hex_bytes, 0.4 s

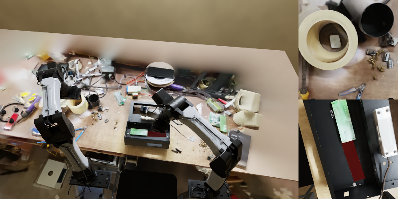R 55 769 348, -29 95 10, 33 1 94, 70. L -409 783 509, 2 98 19, 100 -1 -6, 70. Camera 971, 2 84 54, 100 -2 0

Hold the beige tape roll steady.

8047FC8078057F77FF41F8018067FD80B81080E416
